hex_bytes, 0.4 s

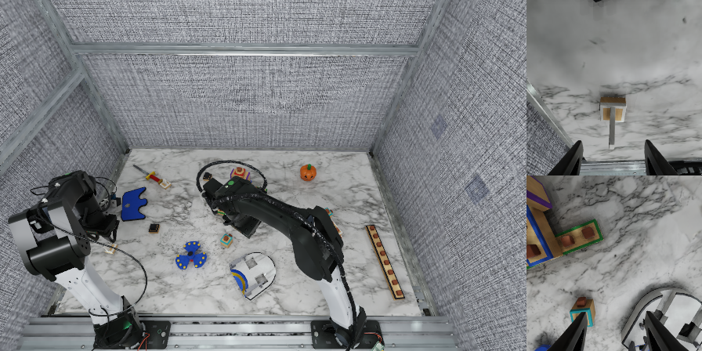R -50 766 418, 15 97 20, 80 0 -60, 53. L -520 802 394, -3 98 -20, 99 0 -13, 56. Camera 869, 0 77 64, 100 -1 0

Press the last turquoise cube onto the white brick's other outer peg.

6856DE86E8247AD7696DD800800800800800800668
